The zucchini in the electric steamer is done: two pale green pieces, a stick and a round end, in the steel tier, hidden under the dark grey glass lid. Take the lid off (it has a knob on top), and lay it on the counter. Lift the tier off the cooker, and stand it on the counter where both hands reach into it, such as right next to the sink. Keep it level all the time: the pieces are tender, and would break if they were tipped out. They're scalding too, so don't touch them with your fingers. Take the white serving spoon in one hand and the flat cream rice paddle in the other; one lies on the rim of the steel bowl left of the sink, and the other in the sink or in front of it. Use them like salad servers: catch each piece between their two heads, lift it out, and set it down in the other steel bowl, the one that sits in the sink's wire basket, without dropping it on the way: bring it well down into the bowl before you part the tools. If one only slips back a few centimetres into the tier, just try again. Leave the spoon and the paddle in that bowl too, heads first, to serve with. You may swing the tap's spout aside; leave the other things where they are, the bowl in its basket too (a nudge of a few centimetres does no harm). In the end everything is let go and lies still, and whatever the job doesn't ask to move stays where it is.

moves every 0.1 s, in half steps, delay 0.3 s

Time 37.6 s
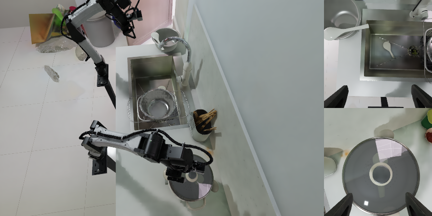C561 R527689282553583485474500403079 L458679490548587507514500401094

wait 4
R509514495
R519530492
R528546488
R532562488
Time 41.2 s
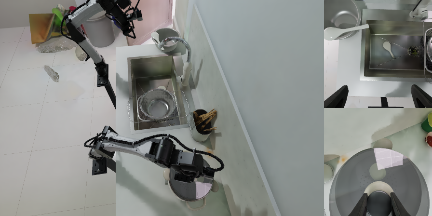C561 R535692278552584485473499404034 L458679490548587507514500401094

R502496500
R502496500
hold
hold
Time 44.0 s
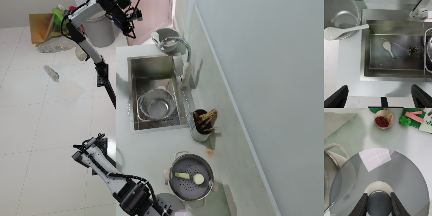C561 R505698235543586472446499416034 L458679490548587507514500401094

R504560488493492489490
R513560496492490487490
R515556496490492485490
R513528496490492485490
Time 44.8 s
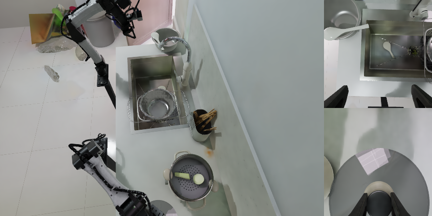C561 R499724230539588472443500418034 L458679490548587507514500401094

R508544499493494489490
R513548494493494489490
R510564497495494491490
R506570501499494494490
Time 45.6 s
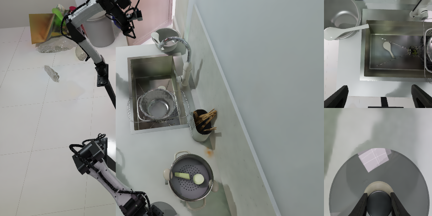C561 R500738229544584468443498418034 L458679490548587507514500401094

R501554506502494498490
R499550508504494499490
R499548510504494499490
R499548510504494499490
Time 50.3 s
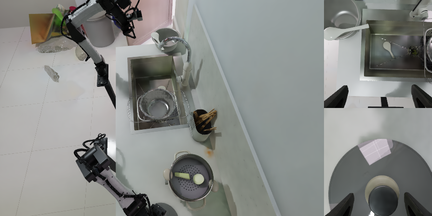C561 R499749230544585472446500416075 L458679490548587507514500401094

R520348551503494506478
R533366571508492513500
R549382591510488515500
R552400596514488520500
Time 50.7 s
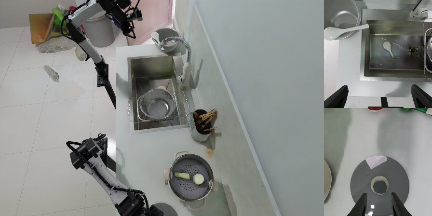C561 R501723229547583469446499416036 L458679490548587507514500401094

R544456595517492526500
R536502597520494533500
R529530601520494535500
R531532599516494532500
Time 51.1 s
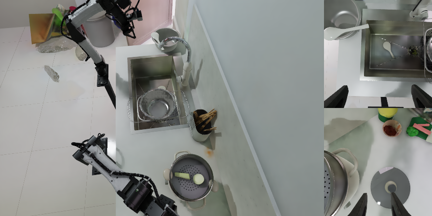C561 R514698240551581473455498411035 L458679490548587507514500401094

R513524568511498524500
R493516537506502517500
R476510511504506513500
R482502500501506508500
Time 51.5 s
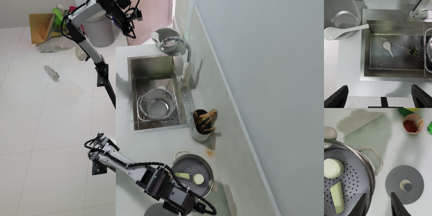C561 R524699254543589483462500407035 L458679490548587507514500401094

R486500498499506506500
R490500497499506504500
R492504497499506504500
R494502497
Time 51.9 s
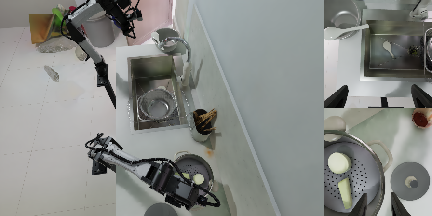C561 R524700259539591485463501407035 L458679490548587507514500401094

hold
hold
hold
hold
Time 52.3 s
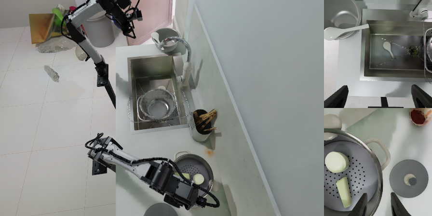C561 R522700258537592484461500408035 L458679490548587507514500401094

hold
R508516497
R517532494
R523548493
R528560490
R534560486
R537554483497500494500
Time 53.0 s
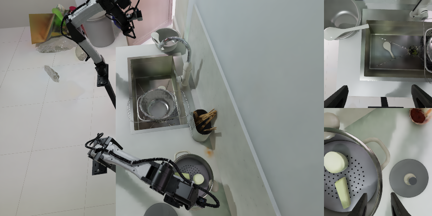C561 R523702258536592484461500408035 L458679490548587507514500401094

R532540486497500494500
R524526489497500494500
R517514492
R513510494499500496465
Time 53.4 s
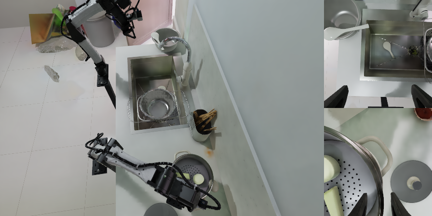C561 R525710257535593485460500408035 L458679490548587507514500401094

R509510495498500498465
R508510497498500498486
R508510497498498498492
R506510497498498498492
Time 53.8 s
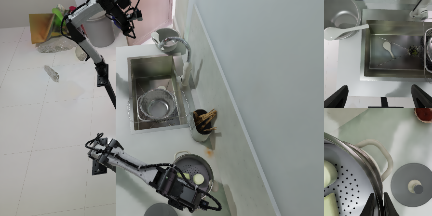C561 R526711256536592484460500408012 L458679490548587507514500401094

R506510497498498498492
R506494497
R506480497
R508464497
R506450497
R502452502
R493460509
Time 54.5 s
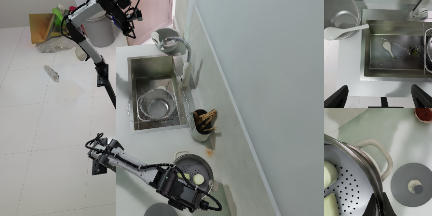C561 R527711256535592484460499408009 L458679490548587507514500401094

R490468513
R492472511
R499470508501496494492
R501468508501496492492
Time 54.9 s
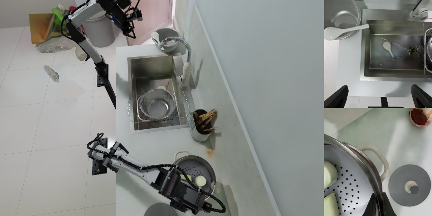C561 R528709254534592482459498409009 L458679490548587507514500401094

R501468508501496492492
R503476506501496492492
R503480508501498494492
R503482508501498494492
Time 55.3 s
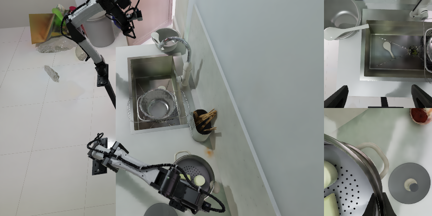C561 R527708254533593482459497409010 L458679490548587507514500401094

R501482506
R501482504
R500484502
R500484502
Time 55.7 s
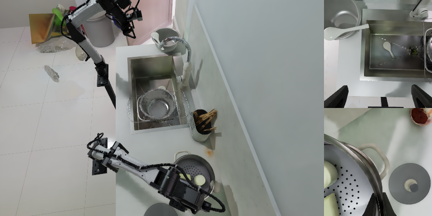C561 R527708255534592483460498409010 L458679490548587507514500401094

R500484500
R500486500
R500490500
hold
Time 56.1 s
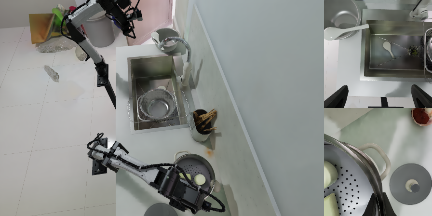C561 R527707255535592484460499408010 L458679490548587507514500401094

hold
R502504498
R502504498
R502504498
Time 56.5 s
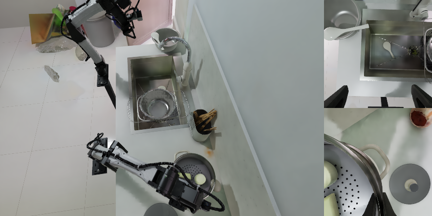C561 R527705255536592483460499408010 L458679490548587507514500401094

R502504498
R502504498
hold
R479504519 L507506509496488501460
R458506541500502500492 L516514518492478501460
R451502548 L519516523492474501460
R459484553497506494492 L522518529490468501475
R467484552493508489492 L524518533490462501484
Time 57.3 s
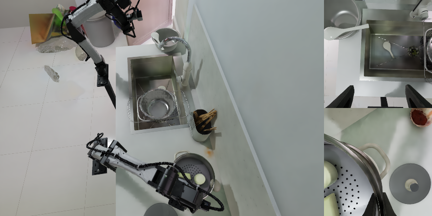C561 R525707257535592484460499408010 L459679490548588507516499401066

R466500546497510494492 L524518533490464501500
R458508545496512497492 L526518536490462499500
R456510543496514497492 L525518538490460497500
R457512539496514499492 L524514535492464497500
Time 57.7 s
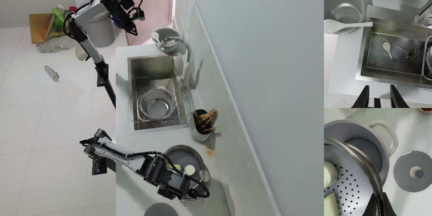C561 R515705267535592485461500408010 L461682493545589507529493404031

R454508542496514499492 L524518535492462499500
R452506544494514497492 L525522538492460501500
R454510540496514499492 L524518535492462499500
R450512542496514501492 L523516537492462497500
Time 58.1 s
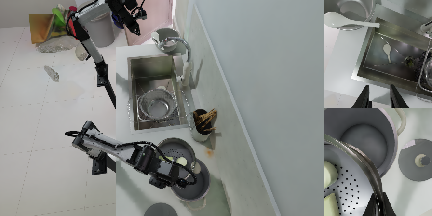C561 R507705275536592485459501409010 L464685496543590509544488411031

R450512544496514501492 L525514540492460497500
R450518540496514503492 L523512537494462497500
R446522541496516503492 L525514540494462497500
R444526541496516503492 L527510540495460495500
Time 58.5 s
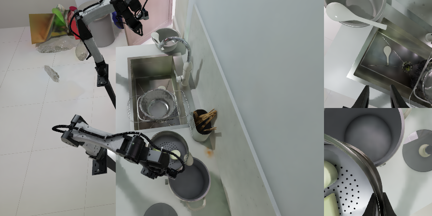C561 R498705284537591484457501410010 L467689500540591511558485420031

R447530535496516503492 L525504538497462494500
R453546532496516503492 L527504540495460493500
R458560527496518503492 L527506542495460493500
R465562520496518503492 L525504540497462494500
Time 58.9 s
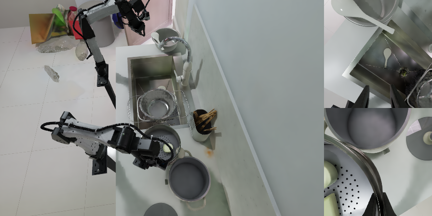C561 R489706293537591483456501410010 L470694504536593512571482431031

R476572513496516503492 L525506540497462494500
R487576504494516499492 L527508540495460493500
R494574501492514497492 L525504540497462494500
R496580499492514497492 L527508542497460496500
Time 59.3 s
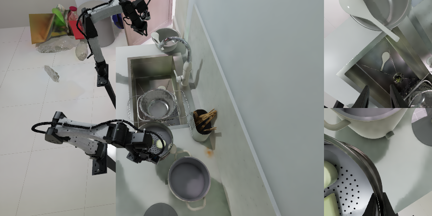C561 R481713300534592483454501411010 L472697508534593514581479445031

R502580498493512495492 L525510542497460496500
R505572495493512495492 L523508539497462496500
R505576495491512495492 L523512541497460496500
R504580497491512495492 L525512544497458496500
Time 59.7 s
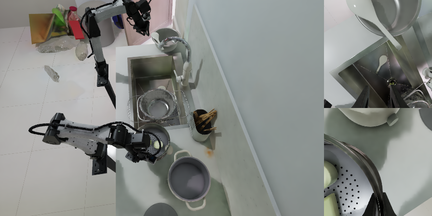C561 R477725303532593483451501413010 L476700511532594515589476460031

R504576497491510495492 L523510539497462496500
R505562493492510497492 L525514544497458496500
R510550487492510497492 L524518546495454495500
R512548485492510499492 L528522550493448495500
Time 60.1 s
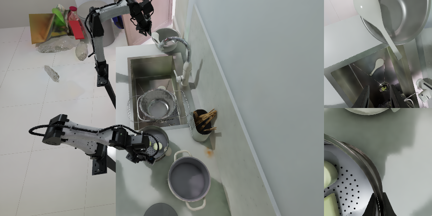C561 R476737304533593482450501413010 L479703515529594516594475477031

R506554487492508501492 L527526552493446495500
R500546486492508503492 L528526550493444495500
R498534488492508503492 L528526550493444493500
R498524488492508503492 L530532550495448495500
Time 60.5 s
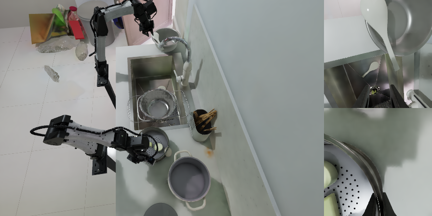C561 R477742305536592482450503414010 L482707520527595517596473497031

R498522486491508505492 L531542553494450499500
R494524487491508507522 L534552547495462505500
R494524487493508507522 L533558541496474512500
R480498495493506507517 L526562534498484516500
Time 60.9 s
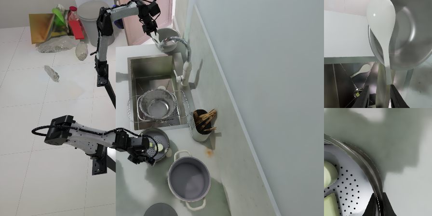C561 R478744305537591482450503414010 L487713525524595517593472522031

R461472503492504511500 L518562529499490520500
R450444514494498511510 L502544516500494518500
R445422517495494509510 L489526507500494516500
R455424520495480507506 L478510501500496512500
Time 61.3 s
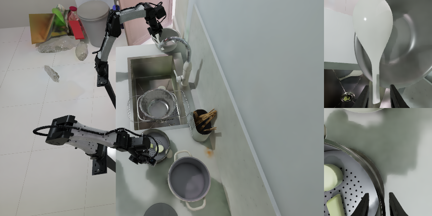C561 R479744305538590480447503415030 L495722532521596518591474533031

R454440524495468509500 L480502501501496510500
R454458528492456513500 L482502502501496510500
R459462535492448513500 L482502502501496510500
R466458540494442511500 L484502502501496508500
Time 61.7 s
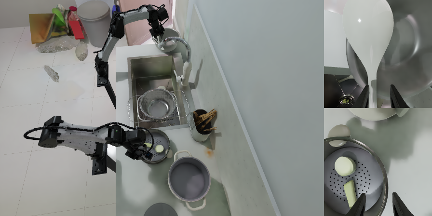C561 R476733308544588481451505413040 L496726533518597517591477534031

R468456542495438507500 L488506500501498506500
R471470533497452510500 L492508499
R471472533497454508500 L496506499
R473474533497456510500 L496506499
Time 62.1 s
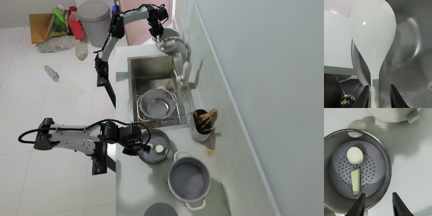C561 R474727312547587487470502405040 L495725533516597518591478535031

R473472533497456508500 L498506498
R477476525499464506500 L500506498
R477480523499468506500 L500506498
R475482521499470506500 L500506500
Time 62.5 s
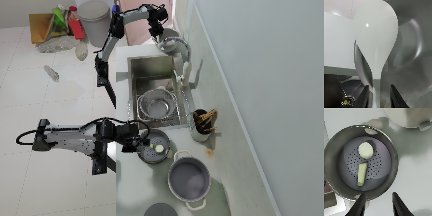C561 R473723316549587494487500401040 L494725534515597519591479536031

R477478521499472506500 L500506500
R479476521499472504500 L500506500
R479476523499470504500 L500506498
R477478523499472504500 L500504498
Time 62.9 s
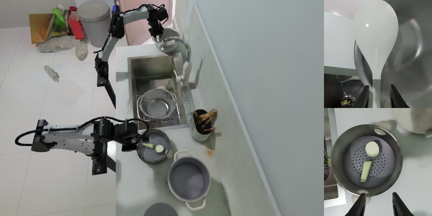C561 R472721318550587498498499400040 L494725534515597519591479536031

R477482519501476506500
R480486514501482506500
R480490512501486506500
R481492508501488506500
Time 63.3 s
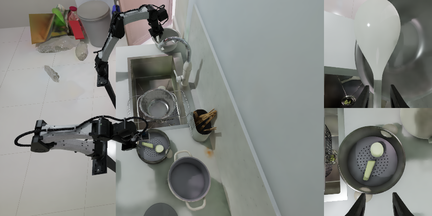C561 R472719320551586502507498400040 L494726533514597518591480536031

R481492508501488506500
R481492508501490506500
R483492506501492506500
R488496502499496504500
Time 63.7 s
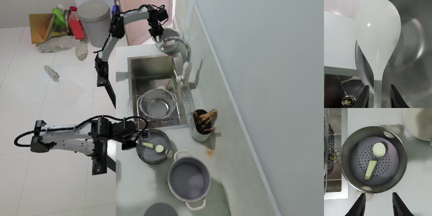C561 R471718321550586504510499400040 L494726533514597518591480536031

R492500501
R496502499
hold
hold
